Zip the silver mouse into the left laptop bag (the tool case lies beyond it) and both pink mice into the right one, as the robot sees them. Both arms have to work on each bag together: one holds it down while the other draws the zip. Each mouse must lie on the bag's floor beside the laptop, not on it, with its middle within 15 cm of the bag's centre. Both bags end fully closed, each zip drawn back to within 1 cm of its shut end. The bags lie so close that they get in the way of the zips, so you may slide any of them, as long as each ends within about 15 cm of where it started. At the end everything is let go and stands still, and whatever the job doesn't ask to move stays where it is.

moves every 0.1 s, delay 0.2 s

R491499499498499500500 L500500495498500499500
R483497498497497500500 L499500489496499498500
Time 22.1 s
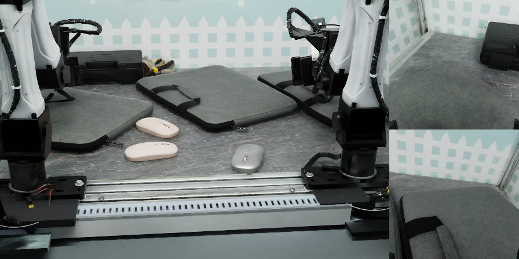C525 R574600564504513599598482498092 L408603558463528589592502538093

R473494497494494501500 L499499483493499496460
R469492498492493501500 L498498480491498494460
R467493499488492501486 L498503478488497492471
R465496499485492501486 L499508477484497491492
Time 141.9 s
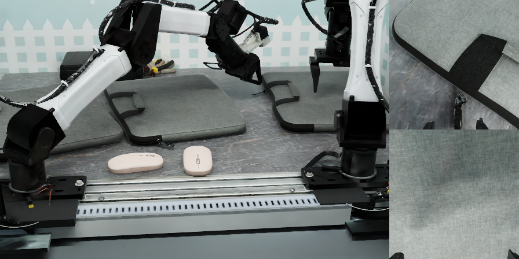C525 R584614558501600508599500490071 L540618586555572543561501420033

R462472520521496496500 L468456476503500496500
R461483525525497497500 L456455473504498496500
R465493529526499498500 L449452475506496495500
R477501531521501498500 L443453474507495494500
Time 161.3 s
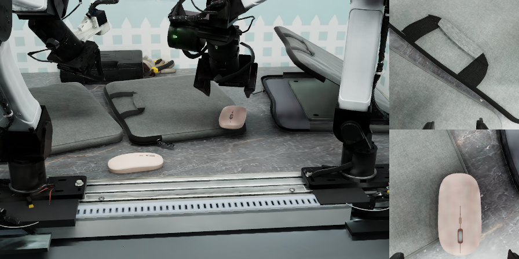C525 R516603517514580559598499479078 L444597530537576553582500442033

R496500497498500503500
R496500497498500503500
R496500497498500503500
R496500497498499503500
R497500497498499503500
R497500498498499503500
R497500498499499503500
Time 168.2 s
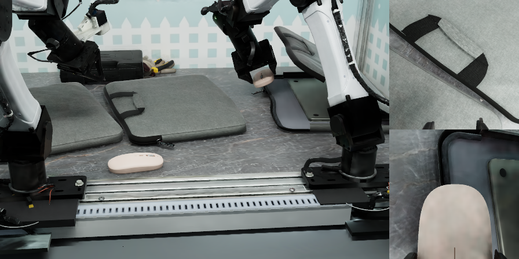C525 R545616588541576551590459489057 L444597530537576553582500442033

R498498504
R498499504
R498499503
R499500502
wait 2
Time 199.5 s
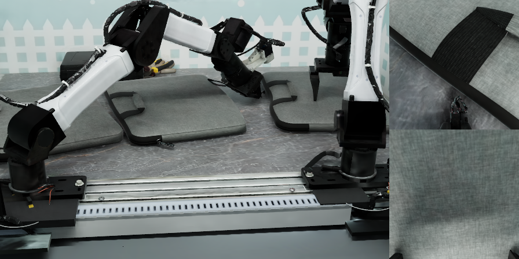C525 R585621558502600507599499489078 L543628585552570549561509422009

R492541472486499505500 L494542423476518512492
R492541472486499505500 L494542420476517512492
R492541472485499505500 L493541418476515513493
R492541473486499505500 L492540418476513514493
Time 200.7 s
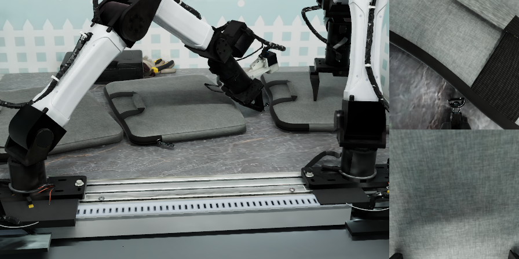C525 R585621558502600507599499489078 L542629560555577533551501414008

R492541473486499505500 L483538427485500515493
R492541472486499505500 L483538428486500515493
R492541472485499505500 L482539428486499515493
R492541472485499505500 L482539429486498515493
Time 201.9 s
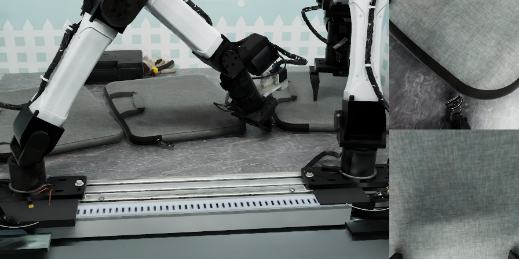C525 R585621558502600507599499489078 L543629527544581539566500425008

R492541473486499505500 L512519455491494505493
R492541473486499505500 L520516457492493504493
R492541473486499505500 L523514461492492503493
R493541473486499504500 L521514468493494503493
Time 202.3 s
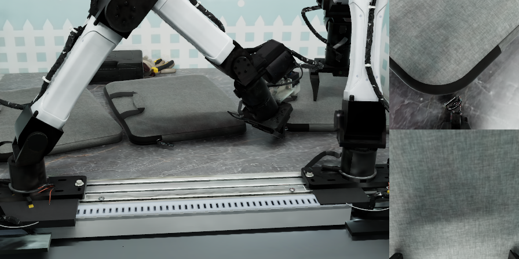C525 R584621558502600507599499489078 L549629521543579544571500430008

R493541473486499504500 L521514473494497503493
R492541473486499505500 L521515476495502503493
R492541473486499505500 L521517478496506503493
R492541473486499505500 L522518477497510502493
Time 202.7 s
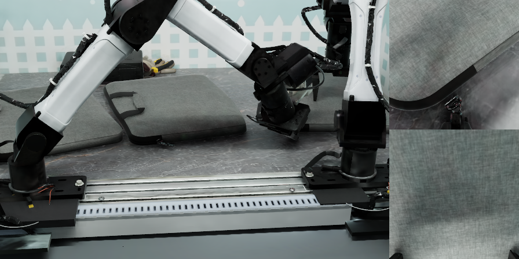C525 R584621558502600507599499489078 L556629520539579548578500437008

R492541473486499505500 L525519476498513502493
R492541473486499505500 L520519475498513502493
R492541473486499505500 L514519474497511502493
R492541473486499505500 L513519474497511502493
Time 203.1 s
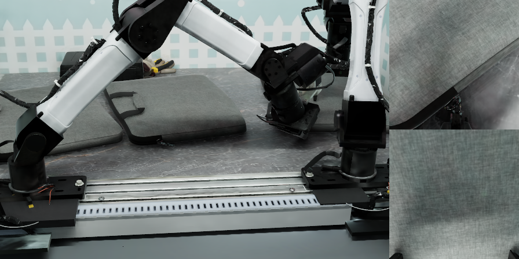C525 R585621558502600507599499489078 L560629520539578548577500437008

R492541473486499505500 L513519474497511502493
R492541473486499505500 L511510482499508500493
R492541473486499505500 L509501489501506499493
R497517487494501504500 L506495493502504500527
R501492501502502504500 L503489497502503500527
R499481502502501504500 L503471497502502500520
R495470504503499503500 L501452501
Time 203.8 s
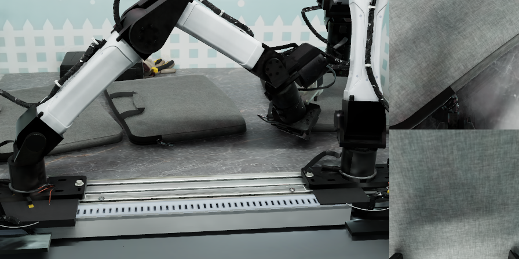C525 R585621558502600507599499489078 L561629519540579547576500435023

R493460505503498503500 L495439497
R492455503503498503500 L488433491
R493454499502498503500 L485446490
R493456495501499503500 L489459493
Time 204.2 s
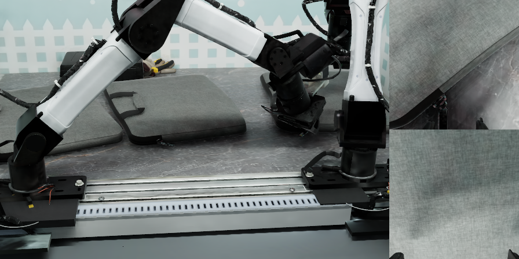C525 R585615560502600509599499489078 L562622518540579546575501434033

R493469493500499503500 L491476498
R493480492500499503500 L491487501
R493488492500498503500 L491488502
R494490494501498503500 L492487503
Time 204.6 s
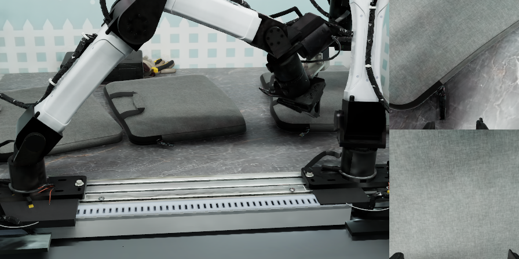C525 R585606561502599511599499489078 L561613515542578546574500433033

R494490496502499503500 L493487503
R494490497502499503500 L493487503502498500500
R494490497502499503500 L493486503502498499500
R494490497502499504500 L494486503502498499500
R494490497502499504500 L494486503502498499500
R494489497502499503500 L495484503502498499500
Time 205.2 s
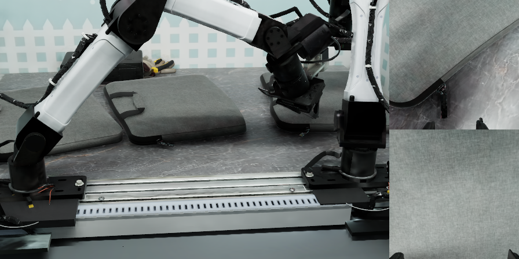C525 R585606561502600509599499489078 L561614515541579546574501433033

R494490497502499503500 L495485503502498499500
R495490497502499503500 L495485503502498499500
R494490498502499503500 L495485503502498499500
R494490498502499503500 L495484503502498499500
R494490498502499503500 L495484503502498499500
R494490498502499503500 L495484503502498499500
R494489498502498503500 L495484503502498499500
R495490498502499503500 L495484503502498499500
R496492499502499502500 L496484503502498498500
R497494500 L496484504502498498500
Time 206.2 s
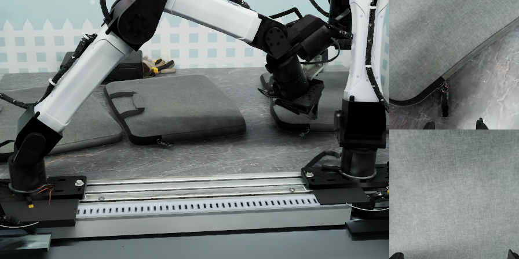C525 R584605560501600509599500489078 L560614515540579546574501433033

R497496501 L496484504502498498500
R497496501 L496483504502498498500
R497496501 L497483503503498498500
R497496501 L497484503502498498500
R497496501 L496484504502498498500
R498496501 L496483504503498498500
R499496501 L497484504503498498500
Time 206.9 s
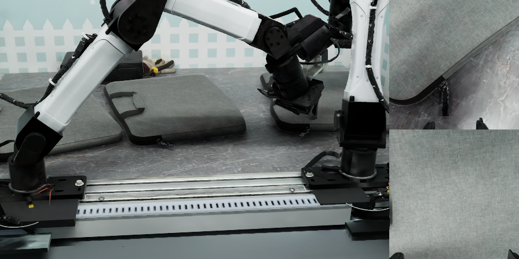C525 R584604560501600510599500489078 L560614515540579546574501433033

R500497501 L496484504502498498500
L496484504502498498500
L497483504502498498500
L497484503502498498500
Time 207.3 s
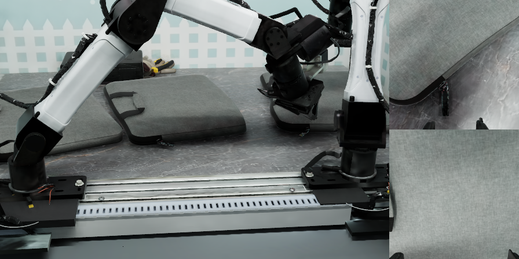C525 R583603560500599511599501490078 L560614515540579546574501433033

L497484503502498498500
L496484504502498498500
L497483504503498498500
L497483504503498498500
L497483504502498498500
L497483504502498498500
L497483504502498498500
L497483504503498498500
L497483504503498498500
L497484503502498498500
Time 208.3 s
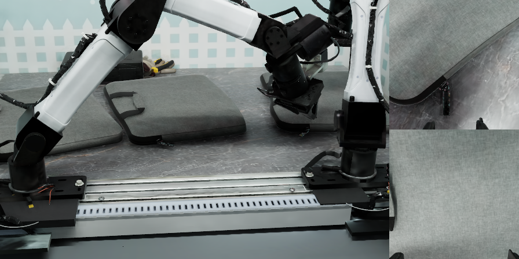C525 R583603560500599511600501490078 L560614515540579546574502433033

done
